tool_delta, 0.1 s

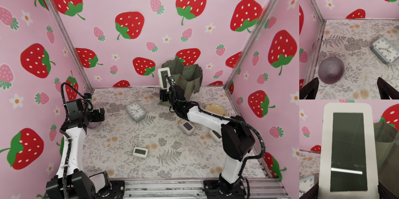R 88 632 625, -21 26 94, 98 2 21, 71. L -322 656 472, 0 65 76, 100 0 0, 95. Camera 886, -2 76 65, 100 2 0

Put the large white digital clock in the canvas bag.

R573517510499524497459 L500500500500500500501
